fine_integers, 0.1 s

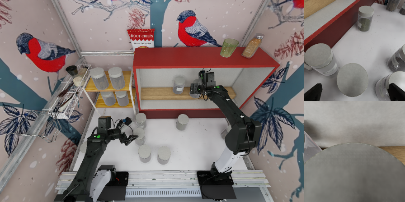R 506 -256 276, 77 -3 -63, -2 -100 2, 80. L 226 179 193, 43 -74 -51, -86 -51 1, 92. Camera -123 66 883, 65 0 -76, -1 -100 0
50614,-25552,27641,28155,-206,13320,8003,22629,17852,19314,20574,-11685,11598,9180

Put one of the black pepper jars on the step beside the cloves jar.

53847,-24977,27031,28440,359,13432,7363,22630,17851,19325,20569,-11688,11606,9180
